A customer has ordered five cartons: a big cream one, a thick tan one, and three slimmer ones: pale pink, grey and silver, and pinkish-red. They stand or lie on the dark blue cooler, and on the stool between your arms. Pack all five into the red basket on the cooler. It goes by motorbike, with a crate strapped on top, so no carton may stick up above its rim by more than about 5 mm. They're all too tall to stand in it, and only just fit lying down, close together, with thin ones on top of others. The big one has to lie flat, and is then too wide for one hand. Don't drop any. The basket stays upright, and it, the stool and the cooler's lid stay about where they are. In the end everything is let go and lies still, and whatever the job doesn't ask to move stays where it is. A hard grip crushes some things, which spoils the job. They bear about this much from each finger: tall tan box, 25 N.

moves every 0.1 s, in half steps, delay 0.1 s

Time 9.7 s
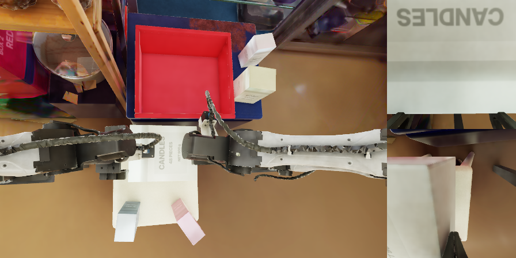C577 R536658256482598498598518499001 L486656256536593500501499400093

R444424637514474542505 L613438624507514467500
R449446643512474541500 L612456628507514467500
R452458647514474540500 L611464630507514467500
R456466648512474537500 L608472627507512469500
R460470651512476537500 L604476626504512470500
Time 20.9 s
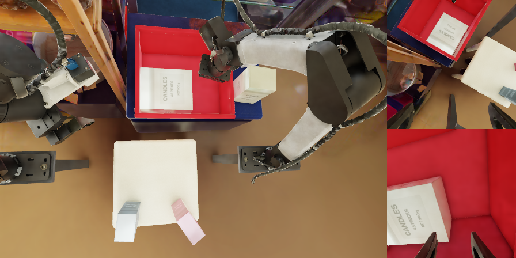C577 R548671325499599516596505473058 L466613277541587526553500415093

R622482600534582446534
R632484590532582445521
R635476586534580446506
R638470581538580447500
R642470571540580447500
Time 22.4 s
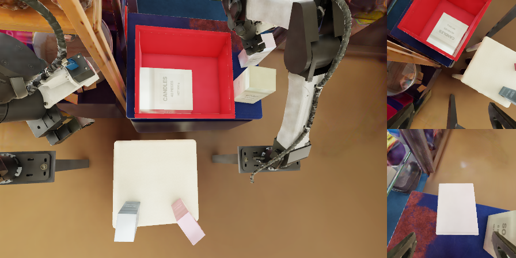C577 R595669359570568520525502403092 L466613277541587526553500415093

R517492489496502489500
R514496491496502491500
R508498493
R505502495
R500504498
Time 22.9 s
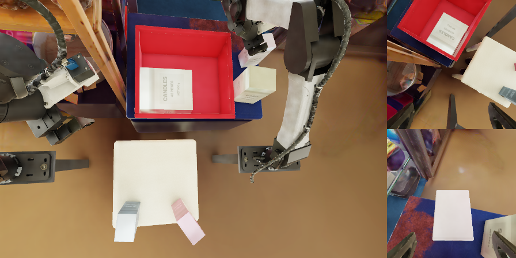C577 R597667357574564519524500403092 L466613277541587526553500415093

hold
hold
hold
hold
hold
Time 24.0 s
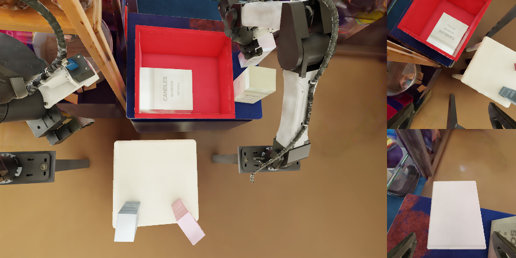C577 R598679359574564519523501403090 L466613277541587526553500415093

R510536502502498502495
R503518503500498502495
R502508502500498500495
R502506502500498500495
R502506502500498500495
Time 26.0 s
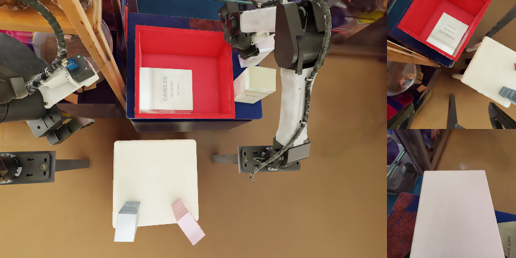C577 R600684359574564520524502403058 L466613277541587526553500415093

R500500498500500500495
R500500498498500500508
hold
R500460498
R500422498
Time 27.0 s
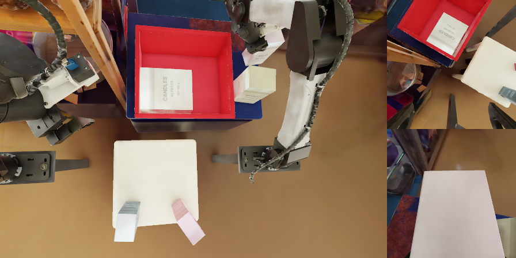C577 R599665356569571514523497403057 L466613277541587526553500415093

R438354476485512568500
R405368476485512579500
R380380477488512585500
R355410481489512588500
R338434484493510591500
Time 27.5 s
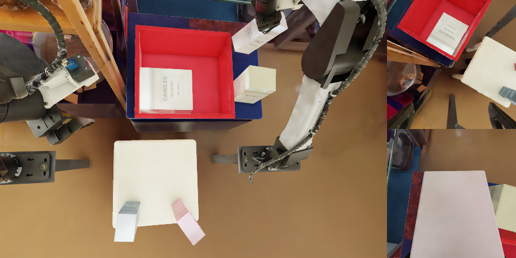C577 R584643358533594506517500401057 L466613277541587526553500415093

R330468484493510591500
R321496486495506591500
R317510486495506589500
R320518488500504588500
R324516491502506588500
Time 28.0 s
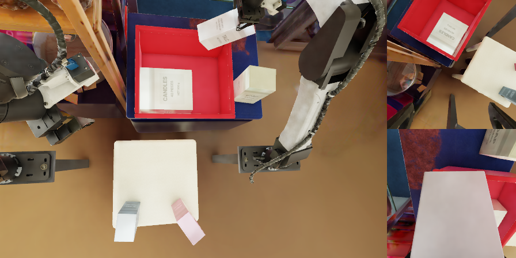C577 R560645354491600500512501401057 L466613277541587526553500415093

R325506497506506589500
R327496504508506588500
R329492506510504586500
R353496497505502571500
R380506489500500555500
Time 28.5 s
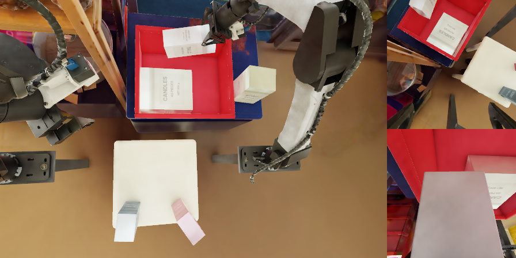C577 R534659347450587495507498400057 L466613277541587526553500415093

R415492496502500539500
R440484504502500529500
R457474509503500523500
R463470511504498521500
R466472507502498519500
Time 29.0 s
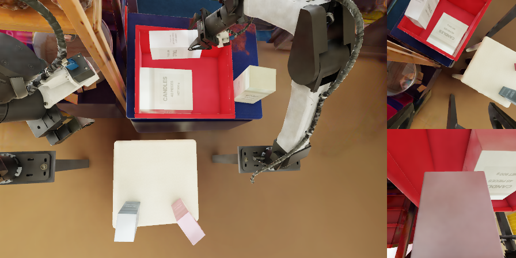C577 R527662346442581495506499400057 L466613277541587526553500415093

R469472504502498519500
R471474502501498516500
R477480501501498513500
R484484501502498509500
R491488502
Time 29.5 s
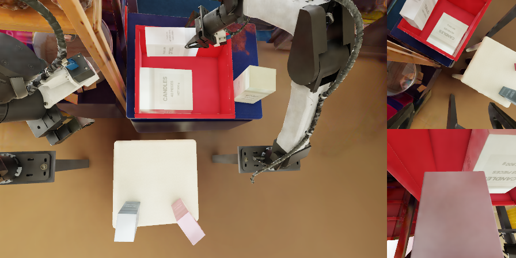C577 R524659346437577494507498400057 L466613277541587526553500415093

R497492503
R502494502
R502494502
R502494502
R502494502
R502494502
R502494502
R502494502
R502496502
R502494502
R502496500
R502496502
R502496502
R502496500
R502496500
hold
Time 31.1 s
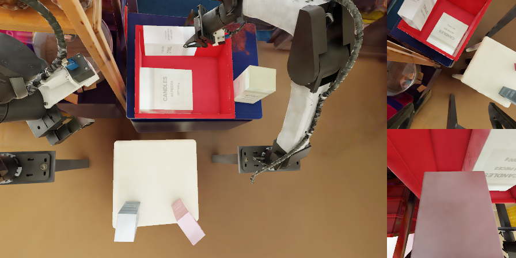C577 R523658347435576495507499400057 L466613277541587526553500415093

hold
R502504498
R502504498
R502506498
R498528510503500503500
R494552519507498506500
R494586519507498506500
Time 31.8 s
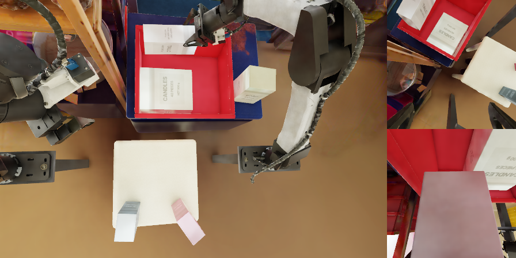C577 R523658348435576497507502400057 L466613277541587526553500415093

R493618513
R496644499
R499650494496496501500
R499634494496496501500
R497620495
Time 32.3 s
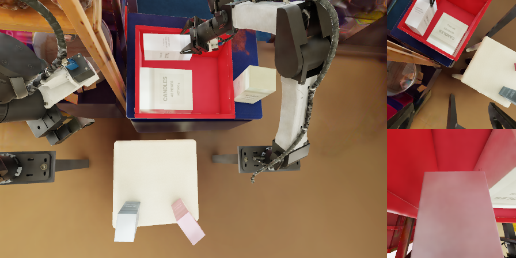C577 R522679349435576497507502400057 L466613277541587526553500415093

R497600495
R497588497500498502500
R497576497
R497572495498498502500
R499556496498498502514
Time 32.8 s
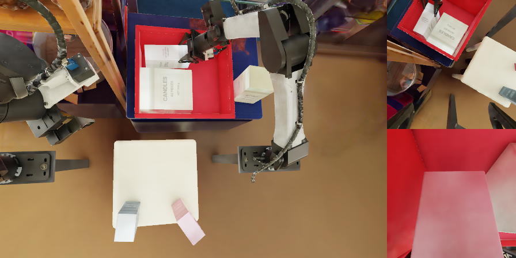C577 R523692348435576496507502400057 L466613277541587526553500415093

R499542496496498501509
R501532494
R502532490
R503536484494498499500
R504538482494498499500
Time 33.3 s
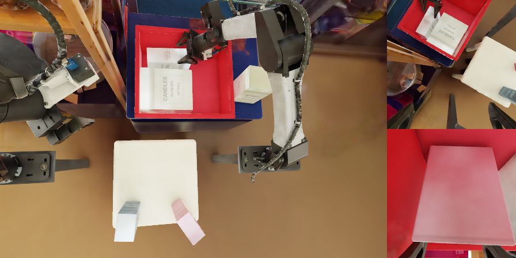C577 R522693349434575497508503400067 L466613277541587526553500415093

R505536487494498499500
R504524489
R501510494
hold
hold
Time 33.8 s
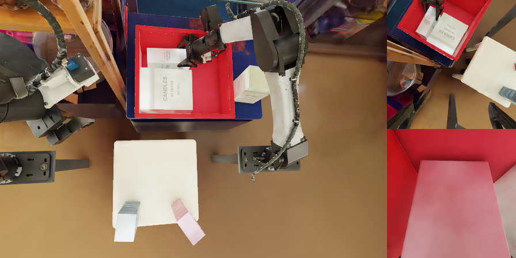C577 R522697348434575495508501400066 L466613277541587526553500415093

R500462500
R500424500500500500500
R503402497
R503386495500500500500
R503384495500500500500
R504394489496500499500
R510396480494498499500
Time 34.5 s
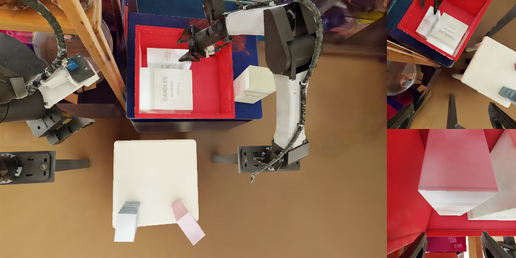C577 R522681348434575495509501400066 L466613277541587526553500415093

R513388476492496500500
R545380473493496505510
R575376473494496509510
R614392475496498511517
R634414467496498511512
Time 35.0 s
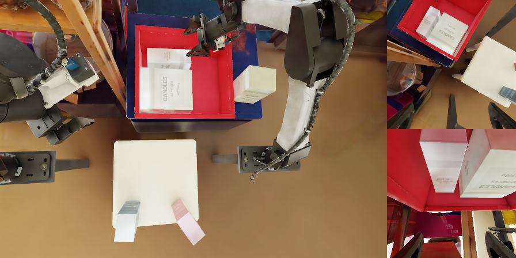C577 R531662346431572492510498401081 L466613277541587526553500415093

R639436454494496511512
R636446445494496511507
R631444442496496511500
R629440442497496512500
R626438435499498512500
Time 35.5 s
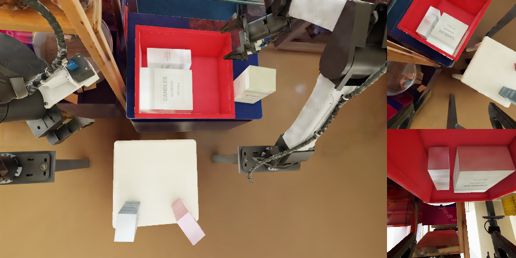C577 R561655341427568493506495400093 L466613277541587526553500415093

R622440428502498511500
R619446419502500511500
R618450417503500513500
R616464416503502513500
R616476416503504513500
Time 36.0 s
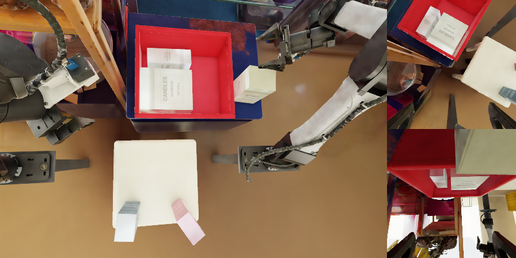C577 R589649332422562501499499400093 L466613277541587526553500415093

R598498423499508512500
R580518431494510511500
R538522445490504508500
R507514459489498506500
R488500471491492504500
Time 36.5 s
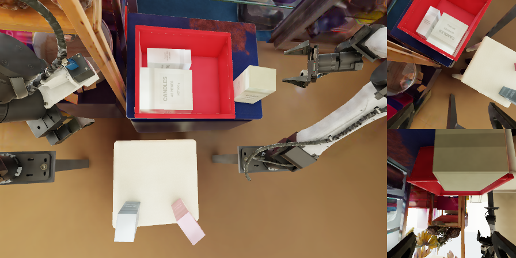C577 R607651324419558511488503401093 L466613277541587526553500415093

R489494477491494502500
R488494479489494504500
R488494479487496503500
R490496481489496504500
R491496486491498502500
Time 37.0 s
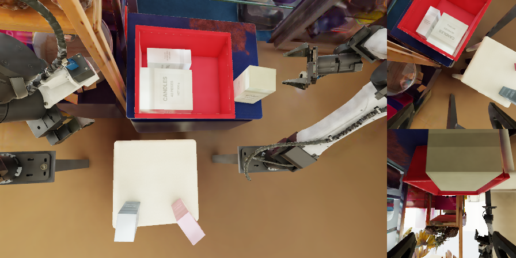C577 R606651322419557509490501400093 L466613277541587526553500415093

R494498491
R497500495
hold
hold
hold
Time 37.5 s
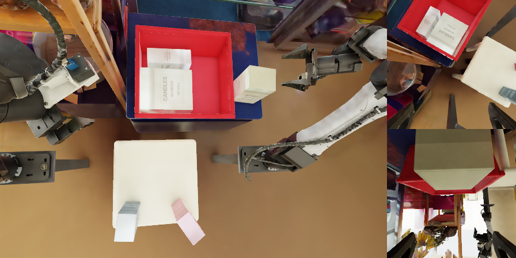C577 R605651321418557506491498400093 L466613277541587526553500415093

R502512502502500498500
R503524503505500497500
R503536503505500497500
R505544505507500497500
R507554508507500495500
R508560510507500495500
R508566512509500496500
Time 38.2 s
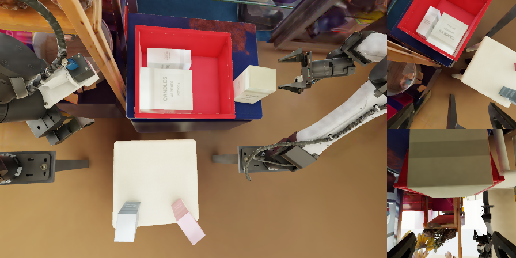C577 R605657320418557506491497400093 L466613277541587526553500415093

R510570512509500496500
R508572510509500496500
R508570510509500496500
R508570510509500496500
R508570510509500496500
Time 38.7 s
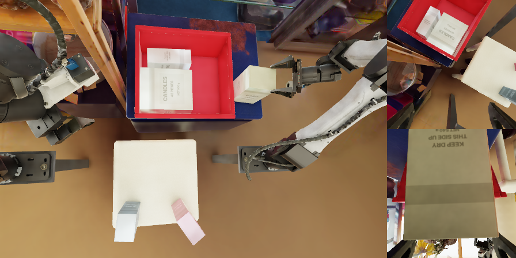C577 R604669320418556506491497400093 L466613277541587526553500415093

R508570510509500496500
R508570510509500496500
R508564510507500495500
R508558510507500495500
R510538510507500495495
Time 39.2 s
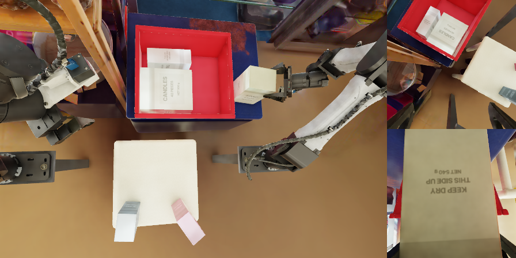C577 R604681319417556505491496400093 L466613277541587526553500415093

R510522510507500495495
R510512512507500495495
R508510510507500497495
R508510510507500497495
R508510510505500497495
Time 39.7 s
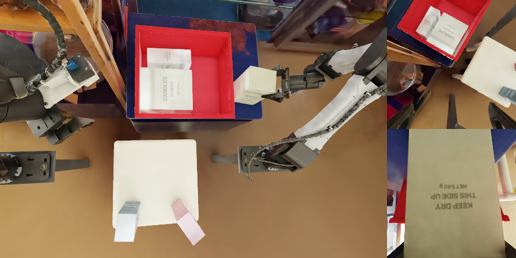C577 R604683319417556505491497400084 L466613277541587526553500415093

R508508510505500497495
R508508510505500497495
R507508508507500497495
R507508508507500497500
R507508508507500495500
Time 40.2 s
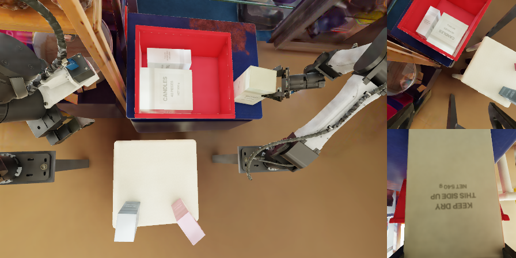C577 R604683319417556505491496400080 L466613277541587526553500415093

R507508508507500495508
R508478510510496492500
R512446513513494488500
R507426516525480471500
R499406516534468456500
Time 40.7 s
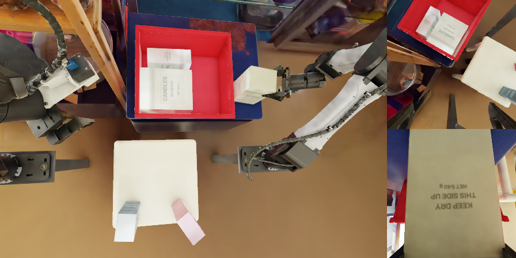C577 R606681321421560506494502400080 L466613277541587526553500415093

R481396512537460451500
R470400508535456450500
R465412503533458450500
R465418499533458450500
R463420500536458448500
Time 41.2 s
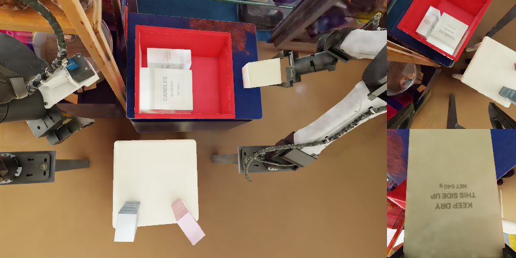C577 R601665325444583507528526408080 L466613277541587526553500415093

R463420502538458447500
R459422501540460445500
R459424501542460446500
R455430501545460444500
R452434504547462445500
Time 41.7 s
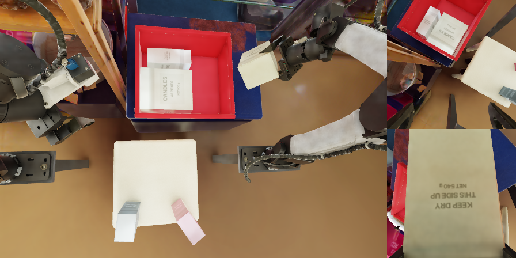C577 R590652327471594518564533430080 L466613277541587526553500415093

R440446504549460445500
R433454508552460446500
R422468512554458448500
R417474517556458449500
R408486519556458450500
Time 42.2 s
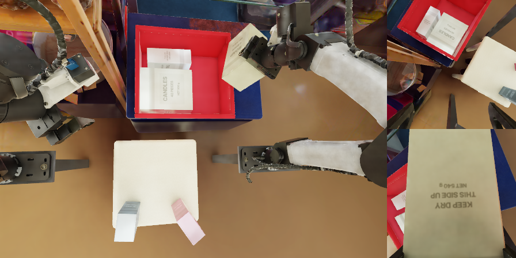C577 R571648324490593536592522468080 L466613277541587526553500415093

R402494520557456455500
R412512508545462463500
R425532496531466468500
R463518502521482478500
R489496512519496490500
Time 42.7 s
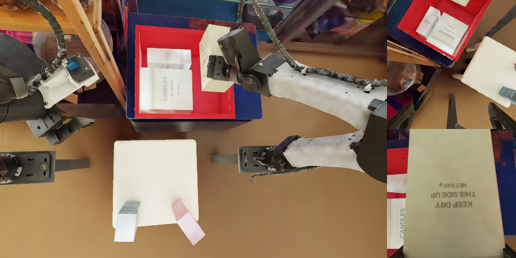C577 R551657320496587549600502504080 L466613277541587526553500415093

R504476519517504497500
R508474518516506499500
R509478514513506499500
R510478512512506501500
R509480508510504500500
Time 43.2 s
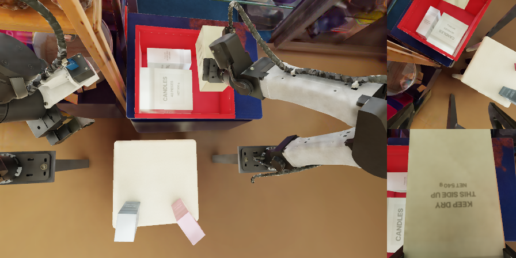C577 R551656322498585553600500504080 L466613277541587526553500415093

R505484505508504502500
R501486504
R499492504
hold
hold
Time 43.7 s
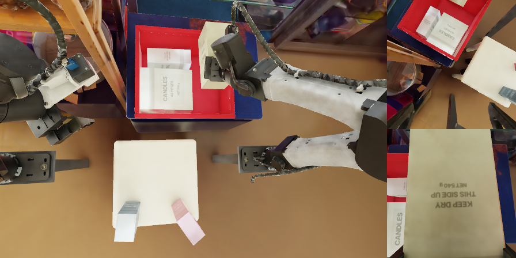C577 R552654323499583556600500502080 L466613277541587526553500415093

hold
R492516509505504505500
R486532517512506509500
R486564516512506509500
R490590510509506506500
R489600506505502503500
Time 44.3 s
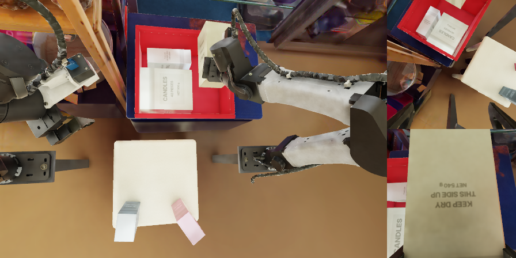C577 R552662324499580560600502499080 L466613277541587526553500415093

R484596507505500505500
R484590509505500505500
R487590505505500505500
R489582502
R492576498502500502500
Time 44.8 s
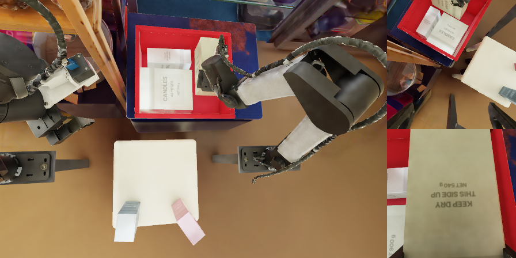C577 R552682323500581559600501499080 L466613277541587526553500415093

R495564497
R497558497500500500500
R497546497
R497536495498500500500
R495526497
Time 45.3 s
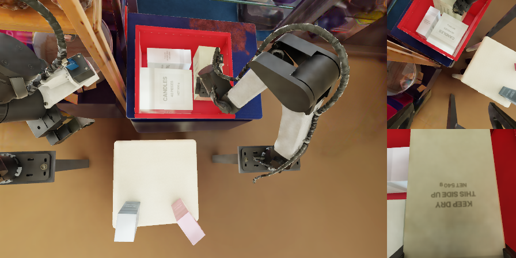C577 R553691322500581558600501499080 L466613277541587526553500415093

R495522497
R497522495498500498514
R500520492497500497509
R502520492
R505522487493498496500
